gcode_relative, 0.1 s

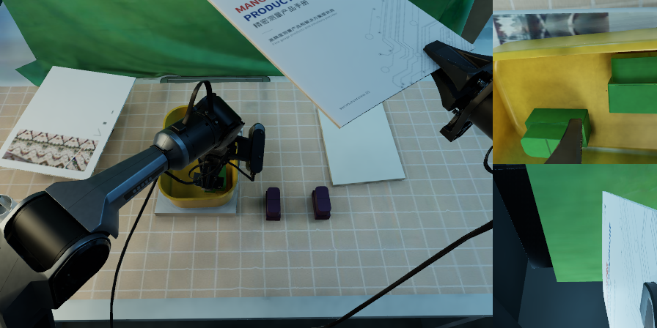R 328 -214 432, 85 53 2, -1 5 -100, 4. L 382 79 104, 28 12 -95, -96 12 -27, 79. Camera -4 5 732, 52 1 -86, 1 -100 -1

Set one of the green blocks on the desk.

T1 G91 G1 X0.0 Y0.0 Z0.0 A0.0 B0.0 C0.0 S0.0
T2 G91 G1 X-0.6 Y0.8 Z-14.3 A1.2 B0.9 C0.4 S78.8
